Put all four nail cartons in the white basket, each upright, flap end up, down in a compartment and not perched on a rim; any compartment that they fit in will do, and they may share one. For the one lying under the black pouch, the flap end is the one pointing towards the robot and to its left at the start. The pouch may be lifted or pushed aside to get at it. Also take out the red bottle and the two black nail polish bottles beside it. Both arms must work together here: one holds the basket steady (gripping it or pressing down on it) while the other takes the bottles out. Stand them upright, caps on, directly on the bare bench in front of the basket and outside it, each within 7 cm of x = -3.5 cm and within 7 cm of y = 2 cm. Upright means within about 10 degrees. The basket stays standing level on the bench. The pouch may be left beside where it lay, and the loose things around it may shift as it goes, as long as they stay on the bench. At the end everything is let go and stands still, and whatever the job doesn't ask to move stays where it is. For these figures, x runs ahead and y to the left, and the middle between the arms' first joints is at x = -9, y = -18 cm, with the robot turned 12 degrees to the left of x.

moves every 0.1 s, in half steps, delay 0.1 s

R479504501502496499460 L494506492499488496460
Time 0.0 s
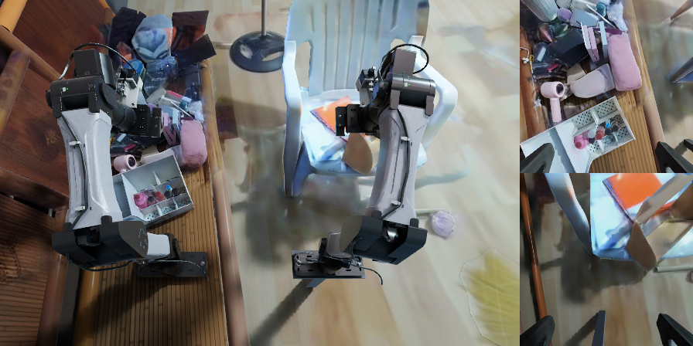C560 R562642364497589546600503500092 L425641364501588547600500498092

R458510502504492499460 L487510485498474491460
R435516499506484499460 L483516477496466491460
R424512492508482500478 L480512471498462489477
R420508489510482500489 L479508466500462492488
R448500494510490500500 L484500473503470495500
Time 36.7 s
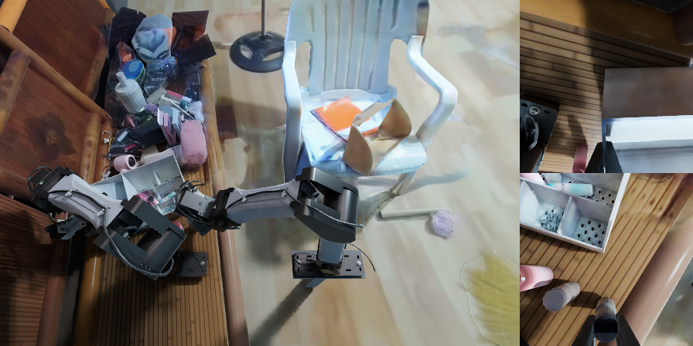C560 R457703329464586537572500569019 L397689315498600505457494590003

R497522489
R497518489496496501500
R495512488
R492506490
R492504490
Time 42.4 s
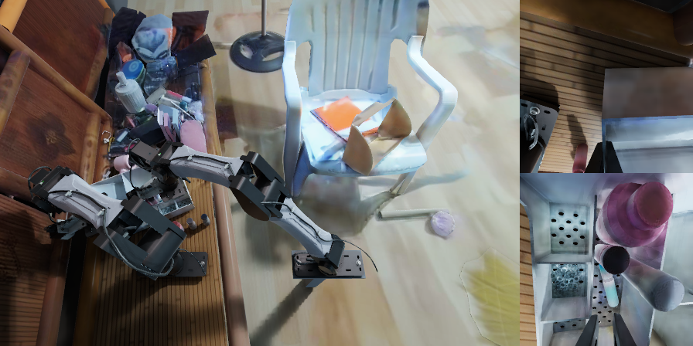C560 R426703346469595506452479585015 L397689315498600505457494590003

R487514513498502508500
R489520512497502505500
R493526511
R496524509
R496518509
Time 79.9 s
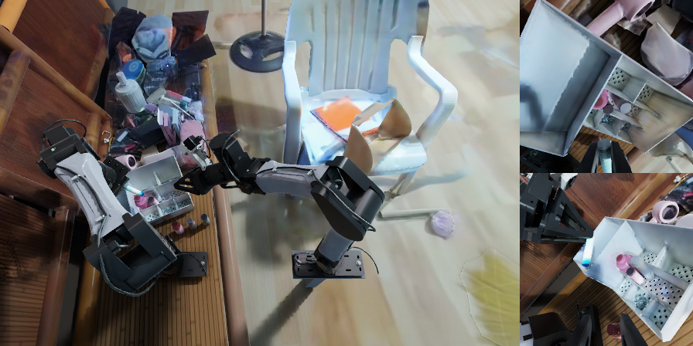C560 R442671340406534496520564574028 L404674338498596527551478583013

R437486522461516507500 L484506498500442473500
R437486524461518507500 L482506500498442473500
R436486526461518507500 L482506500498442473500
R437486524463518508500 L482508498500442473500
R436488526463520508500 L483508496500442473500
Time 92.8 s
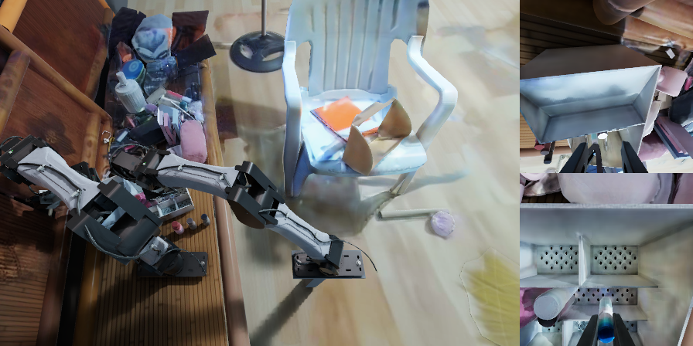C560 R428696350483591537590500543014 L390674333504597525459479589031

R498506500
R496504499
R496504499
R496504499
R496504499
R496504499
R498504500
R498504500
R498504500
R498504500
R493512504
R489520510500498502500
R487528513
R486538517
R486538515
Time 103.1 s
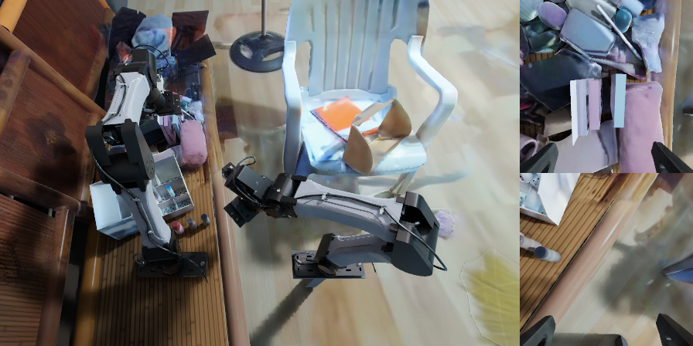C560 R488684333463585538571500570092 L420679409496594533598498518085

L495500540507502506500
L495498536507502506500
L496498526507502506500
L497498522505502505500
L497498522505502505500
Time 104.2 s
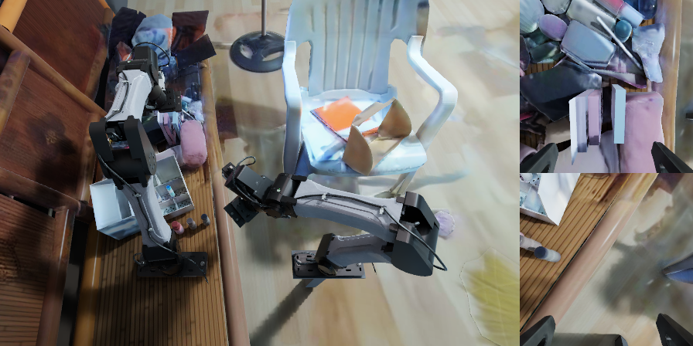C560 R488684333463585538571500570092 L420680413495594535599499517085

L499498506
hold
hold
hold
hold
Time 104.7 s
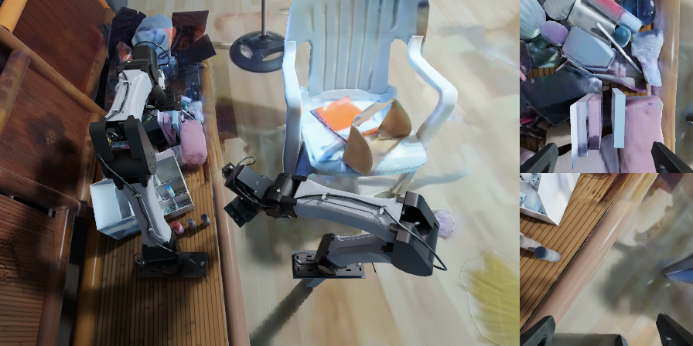C560 R488684333463585538571500570092 L420679414494593536599499517085

hold
L498518501494500499500
L495534505490500498500
L493548513490500498500
L490552514490500498500
L493548511494500499500
L494542509
L498540501499500498500
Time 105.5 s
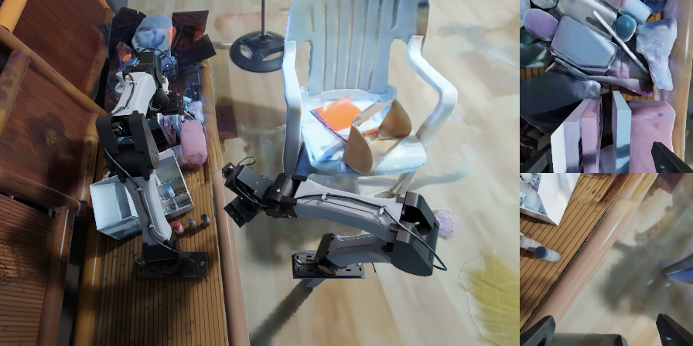C560 R488684333463585538571500570092 L419688417495595532599500516085

L498548489492498498500
L500544484490498498500
L499536485492498498500
L497528485492498498500
L497522485492498498500
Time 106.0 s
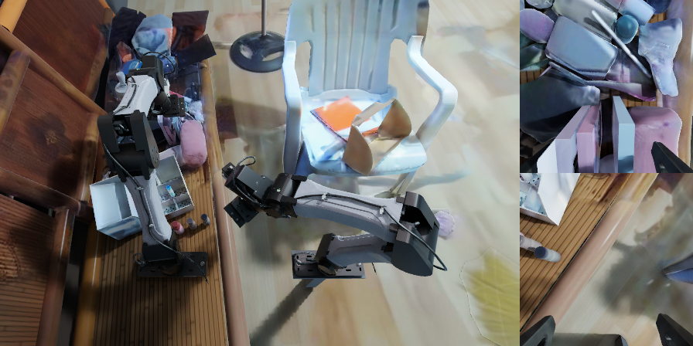C560 R488684333463585538571500570092 L419692417495595532599500516085

L497522485492498498494
L497522485492498498494
L499520485492498498489
L499516487494498499489
L498508491497498497489
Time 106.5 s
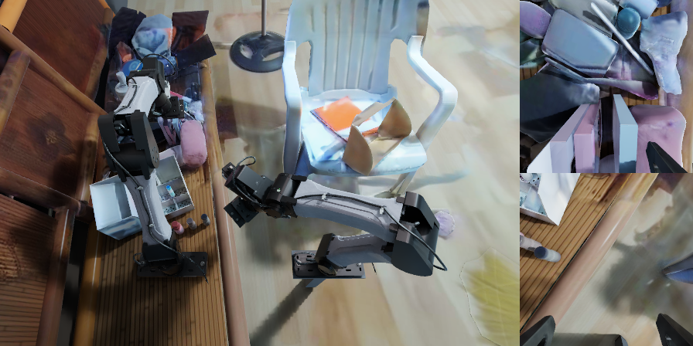C560 R488684333463585538571500570092 L419694416495595530599500516073

L499502494499498498489
L499498498500500498489
L499498498500500498489
L500498498500500498489
L500496500500500498489
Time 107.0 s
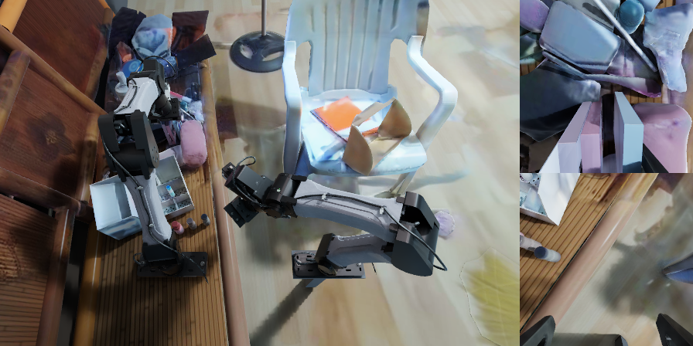C560 R488684333463585538571500570092 L419695416495596529599500516050

L502496500500500498489
L502496500500500500489
L502496500500500500489
L502496500500500500489
L502496500500500500489
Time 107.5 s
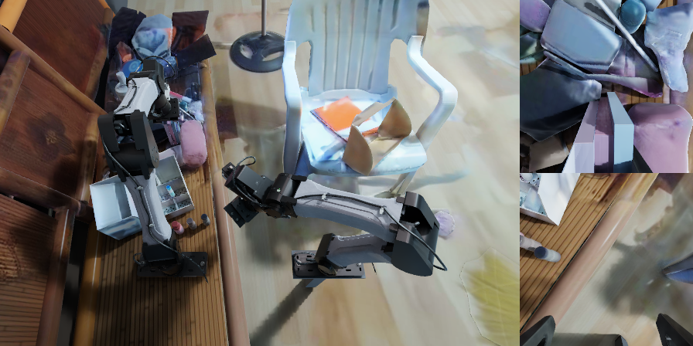C560 R488684333463585538571500570092 L419695416495596529599500516036

L502496500500500500494
L502496500500500500494
L502456492508500502494
L504416483516500502504
L510402457512506501500
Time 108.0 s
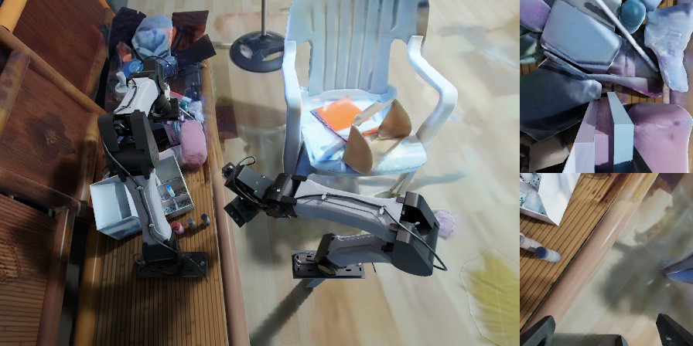C560 R488684333463585538571500570092 L419695415495596529599500516036

L516392434506512501500
L517378430502524500500
L518378432494534499500
L514382450492546498500
L509380463495554497500
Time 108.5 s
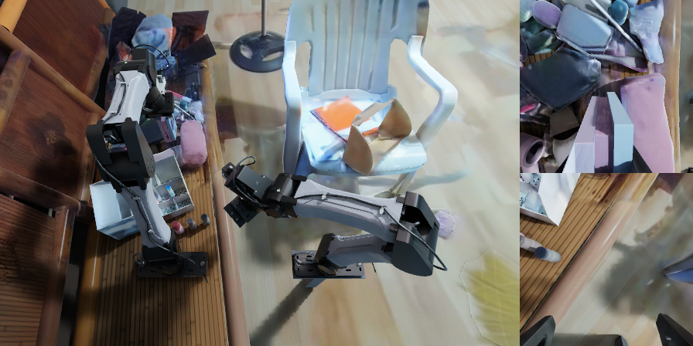C560 R488684333462585538571500570092 L420677407497595530600501508036

L503386455498560500500
L501404443500562502500
L499444426494564501500
L497466419494566501500
L494474414498568500500
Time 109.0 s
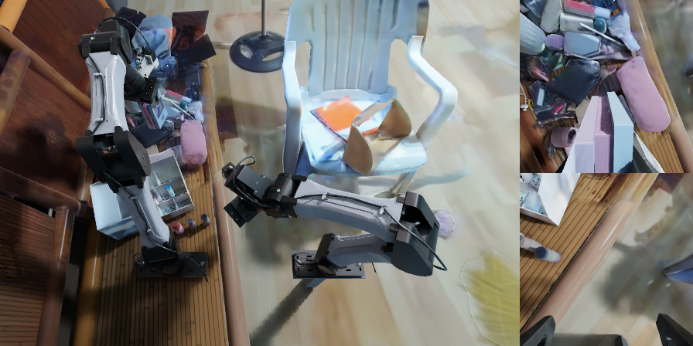C560 R488684333462585538571500570092 L417657400505595531597503477036

L493468410504568501500
L494466404510570502500
L497468403514570503500
L499474403517570504500
L501478403519570505500
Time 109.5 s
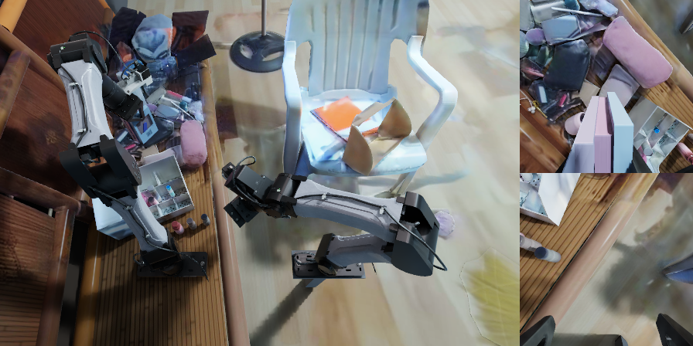C560 R488684333462585538571500570092 L410655382514595526581504442036

L508480434516554504500
L512482435517552504500
L511490429517554506500
L514494431514546503500
L511490431517542506500
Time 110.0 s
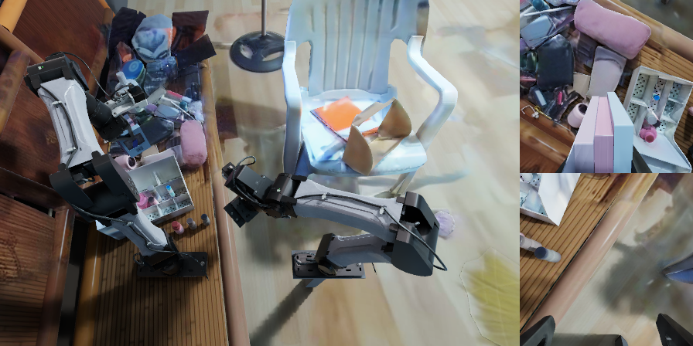C560 R488684333462585538571500570092 L408655369517595526564510423036

L520494433515542506500
L521500431513538505500
L519492455514530503500
L521496464510522500500
L522502468507518498500
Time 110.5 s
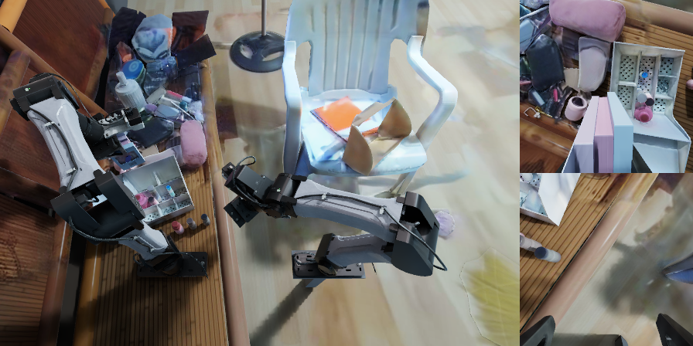C560 R488684333462585538571500570092 L407656358517595527548516414036

L521506466505514497500
L518500469507512498500
L518498476507510498500
L518500484505508495500
L519506490501508494500
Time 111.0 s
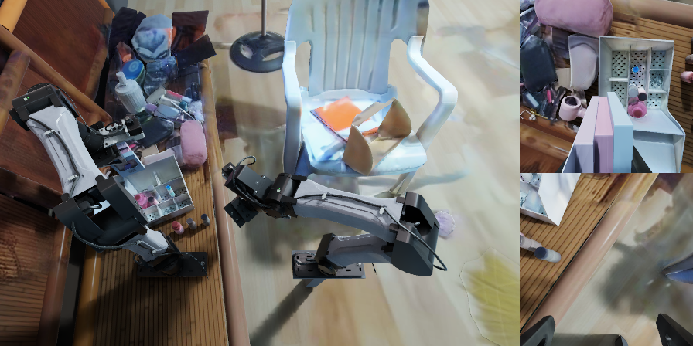C560 R488684333462585538571500570092 L407658353518595526544516412036

L518508494500508492500
L515512496498506491500
L515512497498506491500
L515510497498506491500
L515508497500504492500
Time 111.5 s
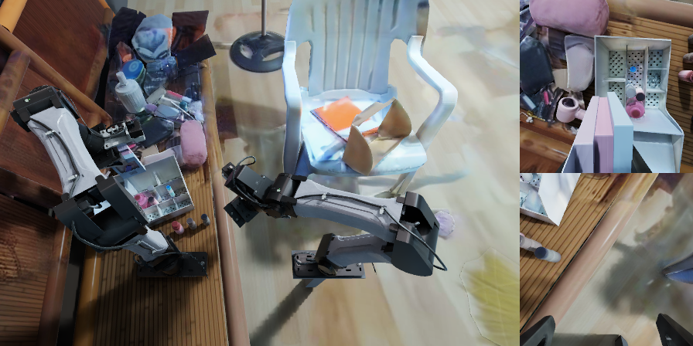C560 R488684333462585538571500570092 L408659352518595524543515411036

L515506497500504492500
L515506497500504492500
L515504497500504492500
L515504497502504492500
L513502499501504494500
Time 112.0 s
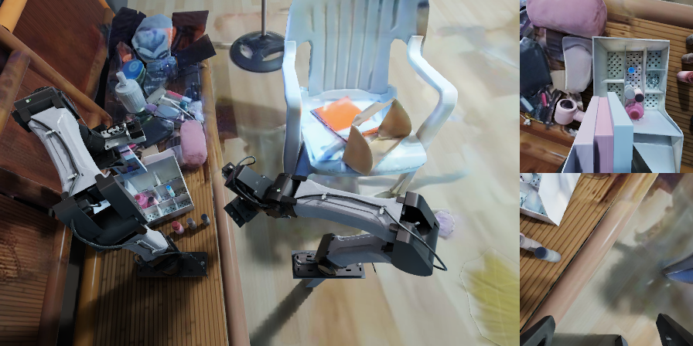C560 R488684333462585538571500570092 L408660352520595524542514410036

L509500498
L504496499
L502498499
L503498497
L503498497
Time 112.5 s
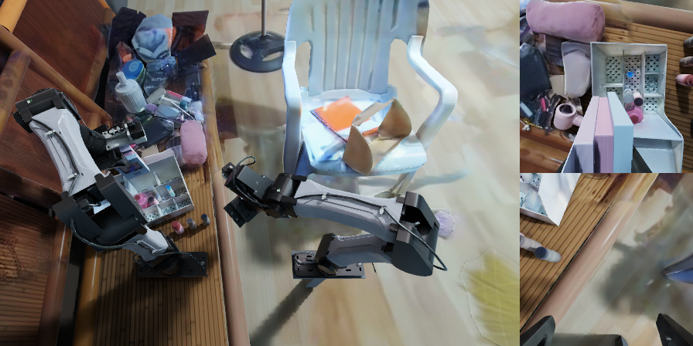C560 R488684333462585538571500570092 L409661352523594524541513410036

L503498497
hold
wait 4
L496508499496496499507
L494518501490496498500
L491528502486494497500
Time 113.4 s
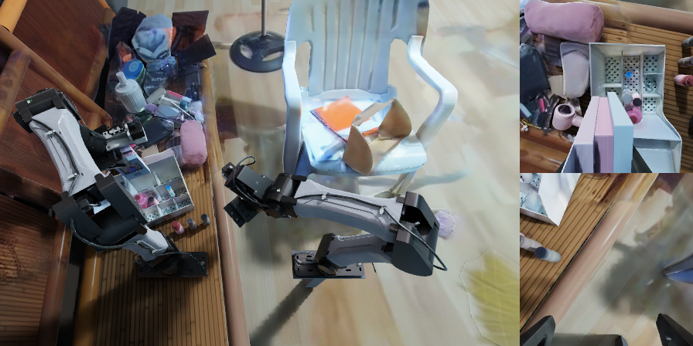C560 R488684333462585538571500570092 L410661352523594524541513410036

L489536503483494496500
L479550511481494495500
L469558517480496497500
L466564514485496501500
L462566511491496504500
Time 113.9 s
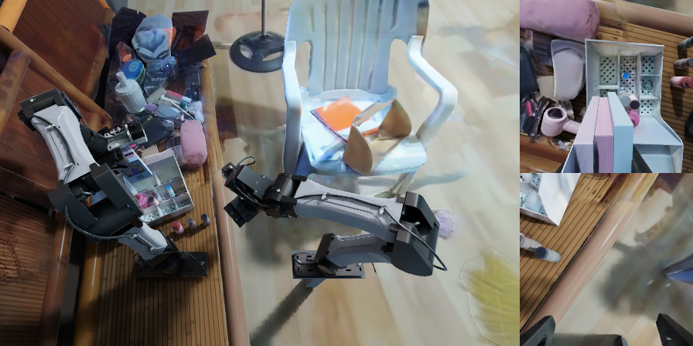C560 R488684333462585538571500570092 L409666353528595517543504410036

L467564509494496507500
L469562511496496509500
L468562513500496510500
L467564517501496513500
L475568510502498511500
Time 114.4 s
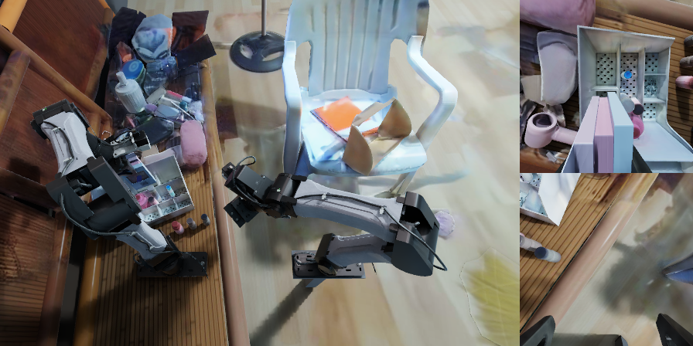C560 R488684333462585538571500570092 L408676354530594514543500410036

L478566505500498510500
L484560500498498510500
L481540504500498510500
L480534506502498511500
L482532506500498510500
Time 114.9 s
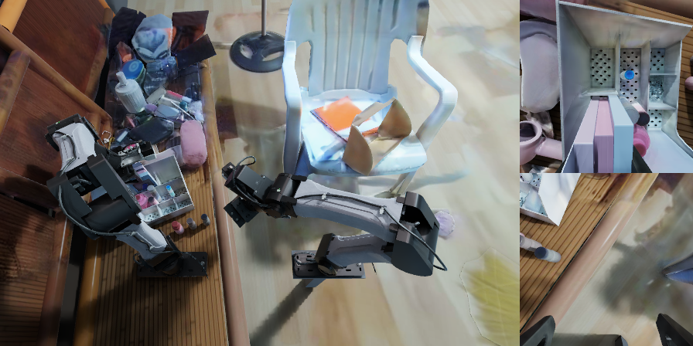C560 R488684333462585538571500570092 L408687353530594513543499410036

L485534503500498510500
L485528503500498510500
L484524500498496508500
L486522499498496508500
L488522497496496507500
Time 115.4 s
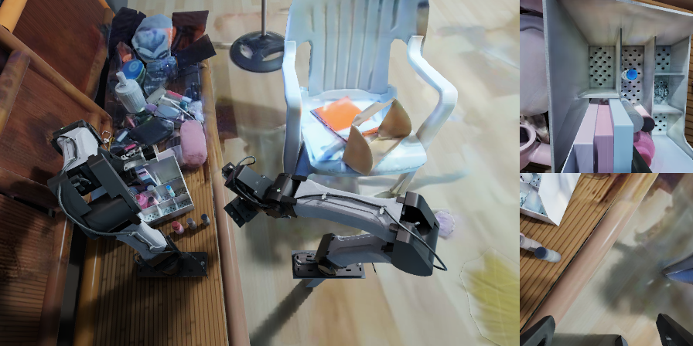C560 R488684333462585538571500570092 L408691352530594514543499410036

L491524496496498507500
L491520494494496507500
L489516493495496505500
L489512495495496505500
L489512495495496505500
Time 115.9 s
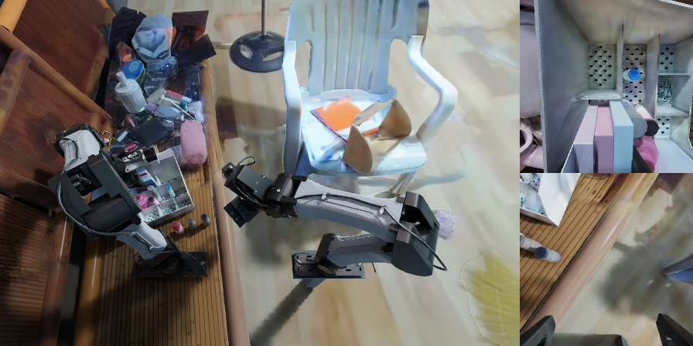C560 R488684333462585538571500570092 L408693352530594514543500410036

L491512496495498505500
L491512496495498505500
L491510496495498505500
L493508496495498505500
L495508497
L497506497
L499504498
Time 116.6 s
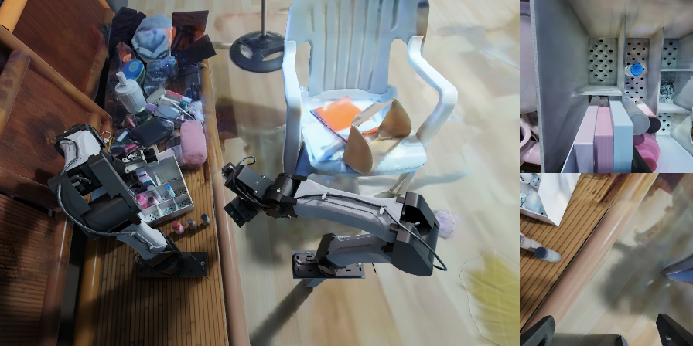C560 R488684333462585538571500570092 L407694352527595513544500410036

L499504498
L499504498
L499504498
L499504498
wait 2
L500502500500500500514
L500502500500500500508
hold
L501494506
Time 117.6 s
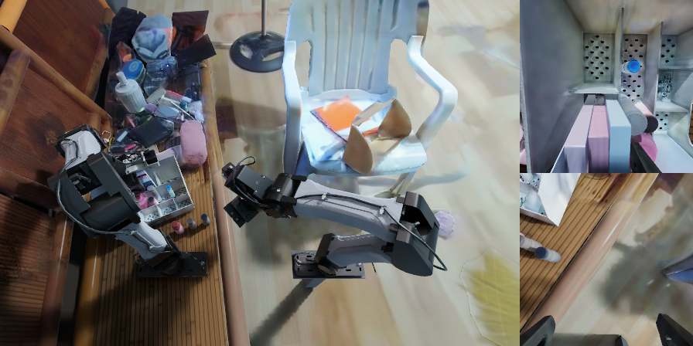C560 R488684333462585538571500570092 L407695351527596510544497410045

L501492506
L502492507
L501492504
L501480506510500502500
L501466506515500508500
L502456507518502511500
L502452507520502511500
L509450498516500510500
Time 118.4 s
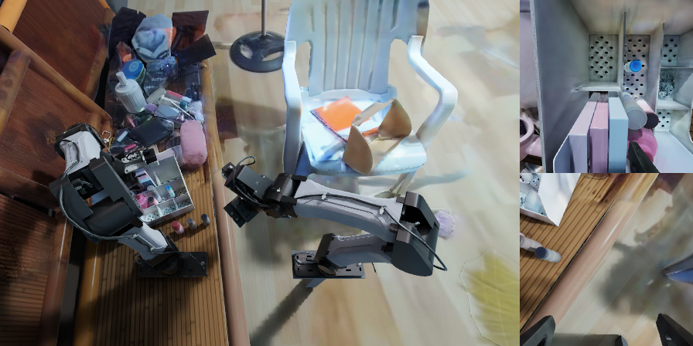C560 R488684333462585538571500570092 L407692351523596515544503410044

L515448489515500508500
L512424495515498508500
L506404501513494507500
L499398539511492505500
L493400572513492505500
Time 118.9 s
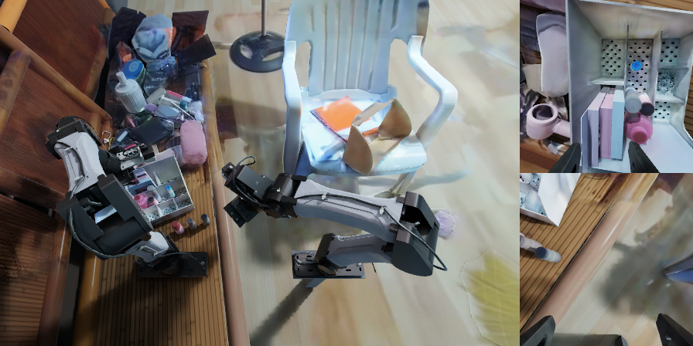C560 R488684333462585538571500570092 L406680352516596525545515412044

L504434587508494500500
L512474587503496495500
L515494584501496494500
L510492568505496497500
L493490579511492497495
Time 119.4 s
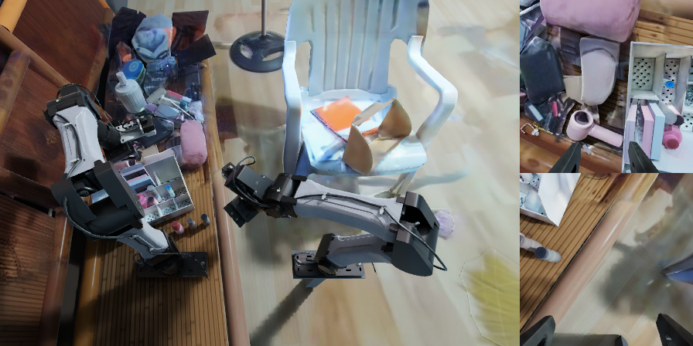C560 R488684333462585538571500570092 L408672368516595528545518413044

L479494587515488496495
L473500603516486494494
L482500590516488494494
L482498592518488492494
L477498595521486491494
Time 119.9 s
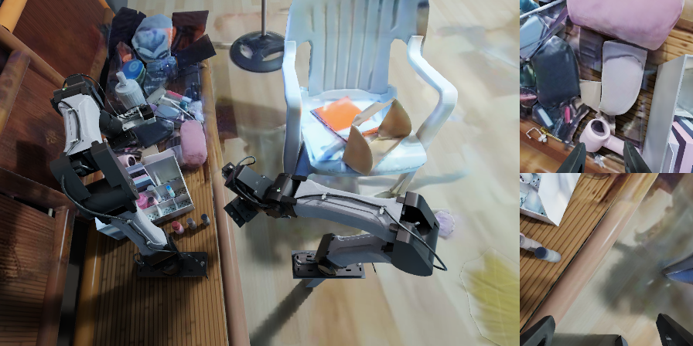C560 R488684333462585538571500570092 L404675380516594530553518417034

L470504606523484489494
L476502589521488491494
L475502589521486491494
L471498594521484491494
L464502607523482489494
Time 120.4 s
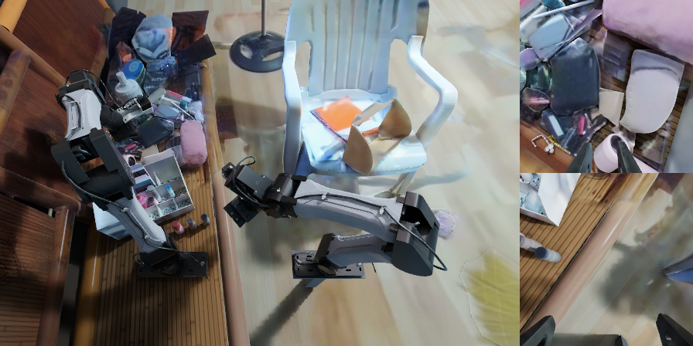C560 R488684333462585538571500570092 L399680392517592535561518423023

L474500584519488490494
L474502582519486490494
L473500588519486490494
L464506605521482489494
L464516608522484487495
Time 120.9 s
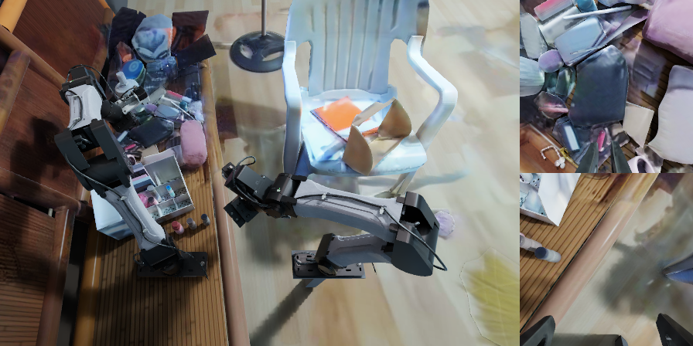C560 R488684333462585538571500570092 L394684405518589541569519430012

L464520605520484486495
L465516601519486488495
L469524593518488486495
L474536584516490485500
L480550565510494484500
